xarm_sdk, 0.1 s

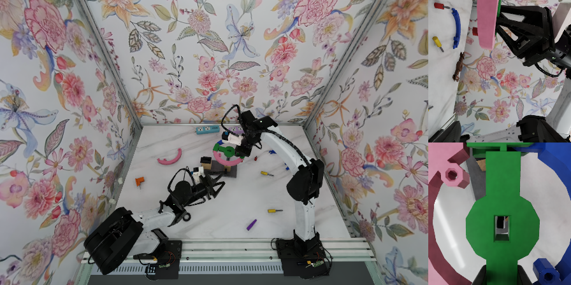R 385 -53 183, 13 31 -94, 94 -35 2, 24. L 237 32 197, 50 -86 0, 15 9 98, 68. Camera -128 70 892, 63 -1 -77, -1 -100 0
right.set_servo_cartesian([385.5, -53.1, 182.5, 178.9, -19.8, 70.2])
right.set_gripper_position(215)
left.set_servo_cartesian([236.6, 32.0, 197.1, 89.8, 10.4, 30.1])
left.set_gripper_position(615)

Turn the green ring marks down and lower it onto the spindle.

right.set_servo_cartesian([383.5, -52.2, 175.7, 179.5, -20.3, 69.2])
right.set_gripper_position(4)
left.set_servo_cartesian([236.6, 32.0, 196.9, 89.7, 10.3, 30.1])
left.set_gripper_position(613)
